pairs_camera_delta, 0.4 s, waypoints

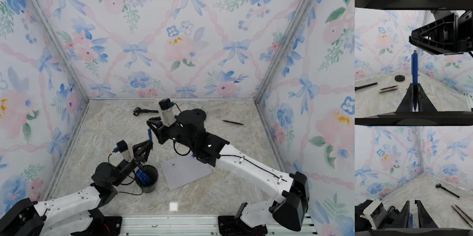R -96 14 659, -82 -31 48, 57 -47 67, 17. L -111 100 709, 67 -69 25, 67 44 -60, 9. Camera 888, 1 -63 -78

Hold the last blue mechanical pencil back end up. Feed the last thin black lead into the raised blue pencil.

R: position x=+10 y=+1 z=-8 rotation rx=-0.2 ry=+0.5 rz=-1.6 grip=+1 | L: position x=+1 y=+2 z=+3 rotation rx=-0.6 ry=-0.3 rz=+0.6 grip=-4
